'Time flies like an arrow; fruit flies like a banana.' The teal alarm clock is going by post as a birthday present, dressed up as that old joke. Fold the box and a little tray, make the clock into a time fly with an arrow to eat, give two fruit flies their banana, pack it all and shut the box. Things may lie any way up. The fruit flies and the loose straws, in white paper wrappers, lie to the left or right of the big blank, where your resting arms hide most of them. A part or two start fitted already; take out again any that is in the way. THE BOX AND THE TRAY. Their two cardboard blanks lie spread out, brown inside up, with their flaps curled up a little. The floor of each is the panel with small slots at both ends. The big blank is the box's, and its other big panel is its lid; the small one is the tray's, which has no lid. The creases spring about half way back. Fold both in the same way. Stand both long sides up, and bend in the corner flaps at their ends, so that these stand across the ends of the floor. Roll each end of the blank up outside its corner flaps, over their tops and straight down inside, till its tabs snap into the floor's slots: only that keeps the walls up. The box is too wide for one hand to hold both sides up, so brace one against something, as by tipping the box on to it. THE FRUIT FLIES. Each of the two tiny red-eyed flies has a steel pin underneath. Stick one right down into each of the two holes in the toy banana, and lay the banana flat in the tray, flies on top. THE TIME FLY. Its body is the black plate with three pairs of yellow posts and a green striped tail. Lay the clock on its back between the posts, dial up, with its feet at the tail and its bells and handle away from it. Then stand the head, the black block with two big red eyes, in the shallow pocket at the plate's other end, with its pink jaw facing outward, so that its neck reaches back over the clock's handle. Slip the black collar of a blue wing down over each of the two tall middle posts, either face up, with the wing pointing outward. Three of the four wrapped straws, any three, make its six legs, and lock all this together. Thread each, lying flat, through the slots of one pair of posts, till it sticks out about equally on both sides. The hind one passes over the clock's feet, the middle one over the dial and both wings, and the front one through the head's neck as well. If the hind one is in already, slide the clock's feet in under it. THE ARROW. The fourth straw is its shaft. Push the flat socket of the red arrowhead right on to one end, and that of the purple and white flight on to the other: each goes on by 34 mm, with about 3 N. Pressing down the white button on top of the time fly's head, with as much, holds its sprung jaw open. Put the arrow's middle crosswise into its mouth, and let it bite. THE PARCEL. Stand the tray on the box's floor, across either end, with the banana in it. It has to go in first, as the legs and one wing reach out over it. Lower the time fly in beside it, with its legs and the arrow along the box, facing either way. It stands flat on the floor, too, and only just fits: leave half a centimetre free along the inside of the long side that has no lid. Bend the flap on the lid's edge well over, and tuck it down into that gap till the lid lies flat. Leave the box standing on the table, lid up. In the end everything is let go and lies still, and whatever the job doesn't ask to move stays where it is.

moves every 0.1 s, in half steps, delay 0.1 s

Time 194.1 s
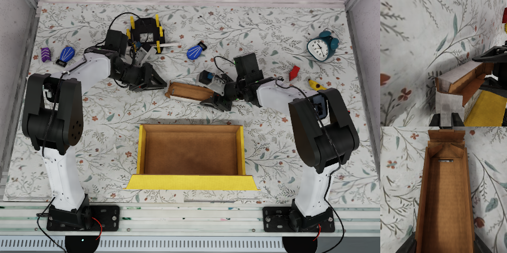C572 R511717349425564515520500598051 L481711355580560500560421487010

L520504497502500505511
L520506497503498508508
L520508497503498510500
L519510496505496515500
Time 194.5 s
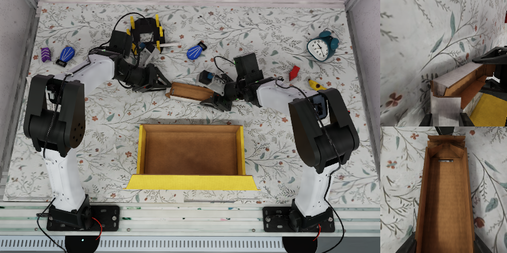C572 R511717349425564515520500598051 L484712354578563501562423487025

L518514498508494518500
L518514498509496516500
L518514498507498511500
L516514497502500505500
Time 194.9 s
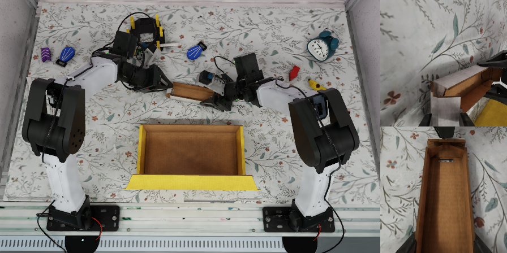C572 R511718349425564515520500598051 L484712354573568506568428487025

L514514497
L514514497
L514514497
L514514497
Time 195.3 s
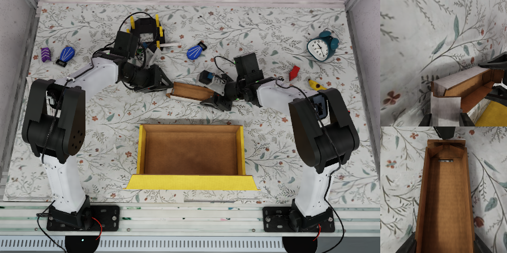C572 R511718349425564515520500598051 L485712354571570507570430487025

L514514497
L514514497
L514514497
L512514496
L511514493
L511514493
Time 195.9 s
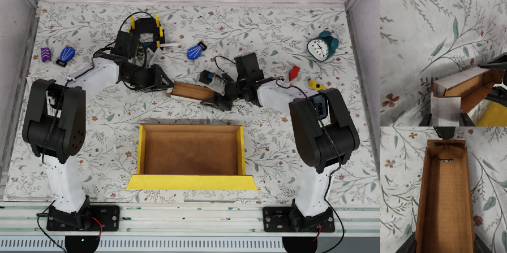C572 R512718349425564516520500598051 L485712355571570508570430486025

L509514493
L507514492
L507514492
L507514492
L507514492
L507514492
L507514492
L507514492
L507512492
L507512492
L505512491
L505512491
L505512491
L505512491
L505512491
L505512491
L505512491
L505512491
L505512491
L505512491
L505512491
L505512491
L505512491
L505512491
L505512491
L505512491
L505512491
L505512491
L505512491
L505512491
L505512491
L505512491
L505512491
L505512491
L505512491
L505512491
L505512491
L505512491
L505512491
L505512491
L505514491
L505512491
L505512491
L505512491
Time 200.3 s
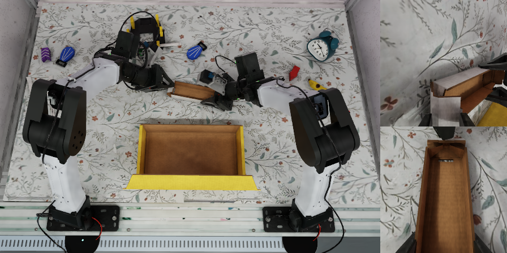C572 R512718349425564516521500598051 L485712355571570508570430485025

L505512491
L505512491
L505512491
L501506496498502499489
L497500503500498500489
L495492502500500500493
L488486504
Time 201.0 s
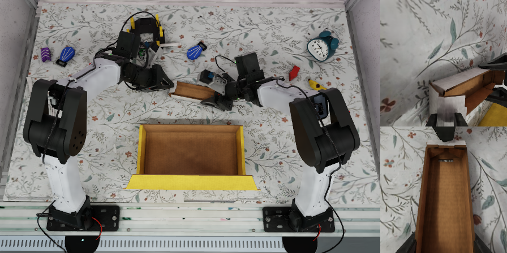C572 R512718349425564516521500598051 L486712355571570509570430485015

L483480504
L479474505
L473458505
L465444508
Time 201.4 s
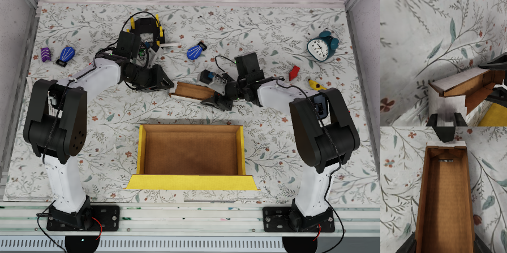C572 R512718349425564516521500598051 L486712355571570508570431485014

L462428511
R503500503 L458416514
R504500506 L445426520500500489495
R506500507 L438442522496502481495
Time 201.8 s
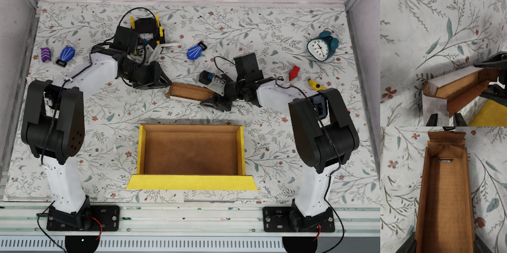C572 R511717348424564515519500598051 L484707355570571506571431485013

R506500507 L442460517494502481500
R504500506 L451482511491504479491
R504500506 L464500504488506481491
R506500507 L469506503487506482500
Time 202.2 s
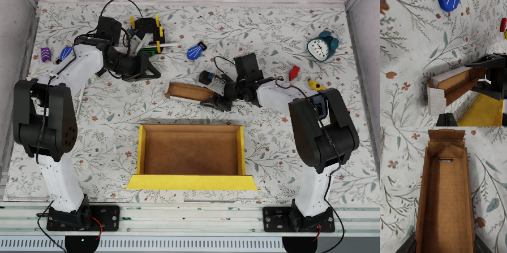C572 R511717348424564515519500598051 L477702359575566507566427485000

R506500507 L469500503489504483500
R506500507 L467492509493502485500
R506500507 L469490509493502485500
R506500507 L469492509493502485500
